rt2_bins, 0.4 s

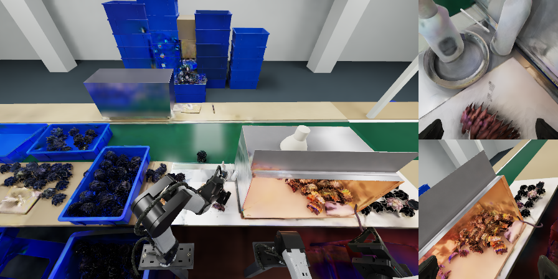R -55 -340 369, 71 -68 -18, -67 -59 -45, 93. L 282 -5 29, 61 -43 -66, -58 -82 -1, 89. Camera -129 73 805, 71 -2 -71, -2 -100 1

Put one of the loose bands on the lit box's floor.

0 128 128 128 128 128 128 0 129 127 123 128 128 128 12
